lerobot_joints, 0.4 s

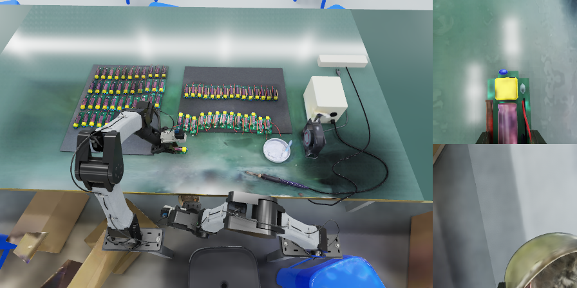R joints 83 136 70 5 29 -12, 140 148 -90, 53 36 -76, 84 -16 51, 7. L joints -2 111 73 -52 35 88, 341 198 51, -2 -57 -82, -100 2 2, 28. Camera -105 9 911, 48 2 -88, 3 -100 -1
{"right_j1.pos": 83.0, "right_j2.pos": 136.1, "right_j3.pos": 70.0, "right_j4.pos": 5.0, "right_j5.pos": 29.1, "right_j6.pos": -11.7, "right_grip.pos": 8, "left_j1.pos": -2.4, "left_j2.pos": 111.1, "left_j3.pos": 73.1, "left_j4.pos": -51.9, "left_j5.pos": 34.9, "left_j6.pos": 87.9, "left_grip.pos": 31}

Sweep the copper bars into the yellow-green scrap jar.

{"right_j1.pos": 83.3, "right_j2.pos": 133.9, "right_j3.pos": 68.5, "right_j4.pos": 2.9, "right_j5.pos": 24.7, "right_j6.pos": -8.7, "right_grip.pos": 0, "left_j1.pos": -2.5, "left_j2.pos": 112.1, "left_j3.pos": 72.1, "left_j4.pos": -50.2, "left_j5.pos": 35.0, "left_j6.pos": 87.8, "left_grip.pos": 0}
